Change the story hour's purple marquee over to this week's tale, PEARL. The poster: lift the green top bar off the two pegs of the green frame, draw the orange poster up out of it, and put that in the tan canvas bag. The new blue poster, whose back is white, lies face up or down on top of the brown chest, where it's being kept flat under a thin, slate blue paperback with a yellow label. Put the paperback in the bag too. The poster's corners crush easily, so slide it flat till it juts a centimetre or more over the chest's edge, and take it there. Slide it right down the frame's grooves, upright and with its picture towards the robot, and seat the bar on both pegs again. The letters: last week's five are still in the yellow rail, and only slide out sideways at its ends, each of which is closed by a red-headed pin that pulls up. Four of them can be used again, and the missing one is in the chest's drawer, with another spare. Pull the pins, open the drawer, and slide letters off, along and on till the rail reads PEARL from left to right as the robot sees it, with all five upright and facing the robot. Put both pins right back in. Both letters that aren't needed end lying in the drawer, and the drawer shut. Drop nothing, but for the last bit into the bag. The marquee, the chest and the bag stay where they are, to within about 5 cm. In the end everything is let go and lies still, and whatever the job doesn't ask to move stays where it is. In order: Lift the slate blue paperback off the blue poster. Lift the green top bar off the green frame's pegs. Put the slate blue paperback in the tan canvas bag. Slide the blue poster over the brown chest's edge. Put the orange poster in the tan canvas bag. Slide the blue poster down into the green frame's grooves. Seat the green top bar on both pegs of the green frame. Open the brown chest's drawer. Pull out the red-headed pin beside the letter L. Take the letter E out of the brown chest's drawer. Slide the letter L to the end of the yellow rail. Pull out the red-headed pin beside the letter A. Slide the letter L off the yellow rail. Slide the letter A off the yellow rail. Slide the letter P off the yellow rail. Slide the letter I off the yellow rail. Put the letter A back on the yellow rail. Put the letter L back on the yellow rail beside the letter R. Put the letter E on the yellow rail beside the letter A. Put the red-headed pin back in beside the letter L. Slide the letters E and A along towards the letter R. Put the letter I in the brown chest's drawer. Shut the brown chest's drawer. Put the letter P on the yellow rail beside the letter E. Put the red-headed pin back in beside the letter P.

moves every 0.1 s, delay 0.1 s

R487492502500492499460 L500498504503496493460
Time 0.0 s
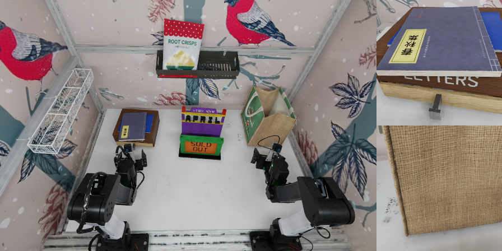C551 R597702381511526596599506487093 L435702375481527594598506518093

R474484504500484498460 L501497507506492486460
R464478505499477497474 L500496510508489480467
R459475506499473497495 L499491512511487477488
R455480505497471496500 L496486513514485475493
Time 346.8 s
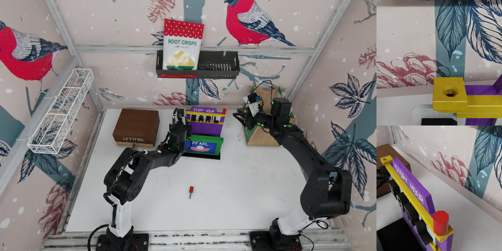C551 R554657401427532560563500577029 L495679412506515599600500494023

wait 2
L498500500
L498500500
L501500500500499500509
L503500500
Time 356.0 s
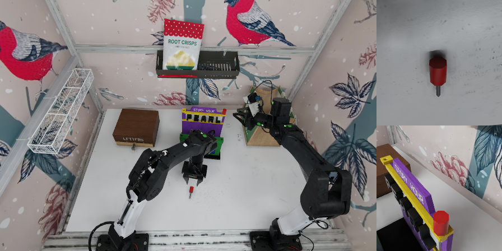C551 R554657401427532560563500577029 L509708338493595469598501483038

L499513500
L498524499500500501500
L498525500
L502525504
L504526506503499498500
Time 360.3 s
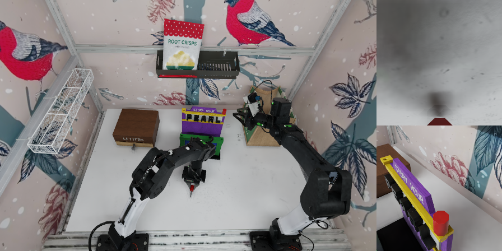C551 R554657401427532560563500577029 L509720339494595469599500483016

L491449504511506493490
L489447509516509490490
L488450512518511488490
L489456515520512487490
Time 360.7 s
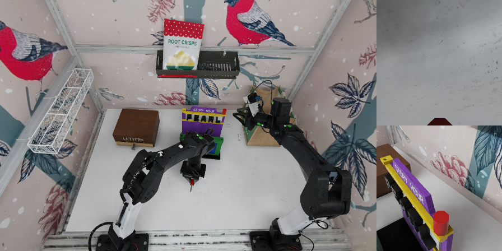C551 R554657401427532560563500577029 L508708341500598479598495480016

L493461519522513486490
L496463521523513485490
L498461523524514484490
L500458524525514483490
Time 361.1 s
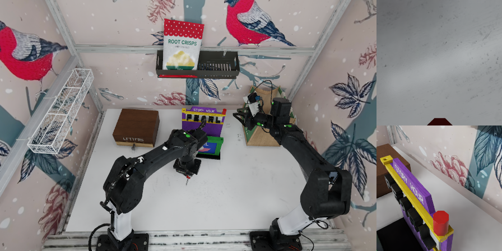C551 R554657401427532560563500577029 L504698344510599496594489469016

L501457524525514482490
L501456524526514482490
L502456525526515482490
L503455526527515482490
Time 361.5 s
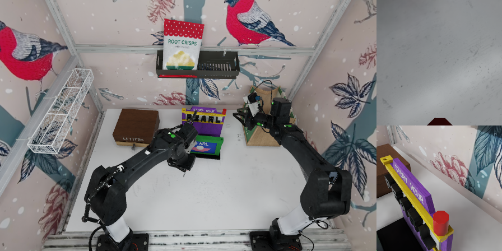C551 R554657401427532560563500577029 L501689350524596513589484458016

L504453526527515482490
L505452527527516481490
L506449528528516481490
L507448531528516480490
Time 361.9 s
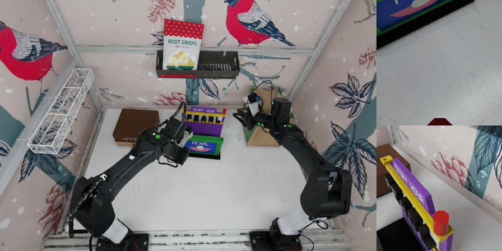C551 R554657401427532560563500577029 L499680357538588529582482446016

L507447532529517480490
R486504498500501500500 L508448534528516481490
R472508497500503500500 L510448534527516483490
R464511496500505500500 L512450531526515484490
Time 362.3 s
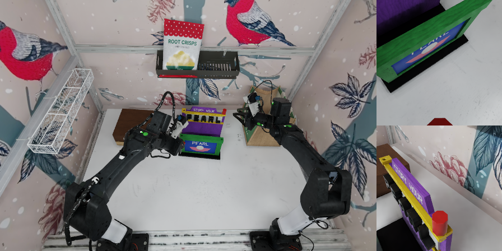C551 R554658401427532560564500577029 L496672367552575540575482436016

R458512495500506501500 L511451534525515485490
R463510498501508501500 L510451539525514485490
R466509501501510501500 L509449543525513486490
R466506501502510501500 L509450544524513487490
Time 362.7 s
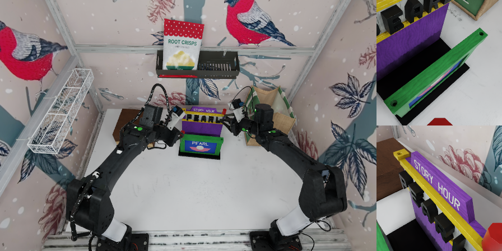C551 R539665398428535560565502576029 L495666378563563545568484428016

R466505502502509501500 L509451544523512488490
R466507502502509501500 L508454545522512488490
R478508505501508501500 L508460531519510491490
R475507506500507501500 L508462530519510491490
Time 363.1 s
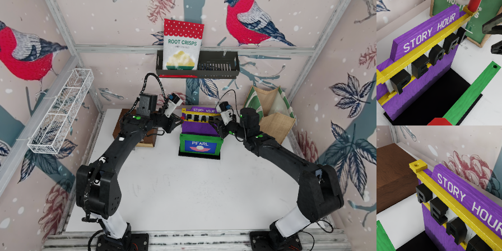C551 R527665396431533564568500573029 L495660392570552548562487423016

R470504506501507501500 L508461532519510491490
R463500506502506501500 L507459539520509491490
R456495504502505502500 L506466536518508492490
R461492506503506502500 L507473527516507494490
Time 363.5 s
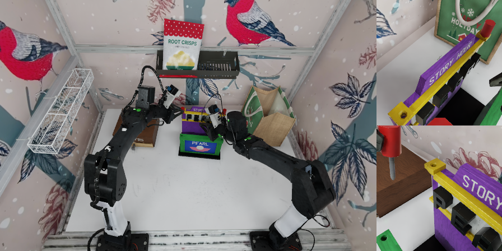C551 R516669394433535565570500572029 L495657403575544549559489420016

R468493507503506503500 L508475519515507495490
R475496507502506502500 L507474515515507495490
R486497507502505502500 L507479511513506496490
R493495507502504502500 L507483508512505497490
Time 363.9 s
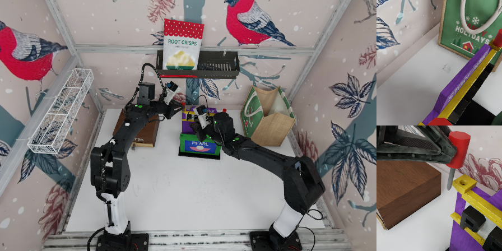C551 R506669394434535567571500570029 L495658410578540548556490418016

R498493506502503502500 L508486506511504498490
R497493505502503502500 L509486505511504498490
R497493505502502502500 L509488504510504498490
R497494505502502502500 L508488503510504498490
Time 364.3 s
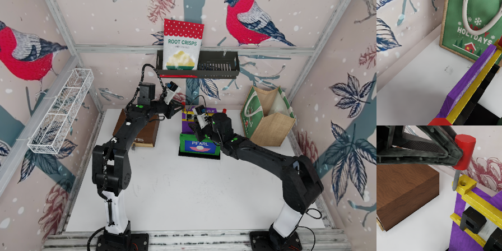C551 R506669394436535568573499569029 L495659412578539549556491418016

R496495503 L507487502509504498490
R497498501 L506485502509503498490
R499500499 L506482502510503498490
R500501499 L505479502511503498490
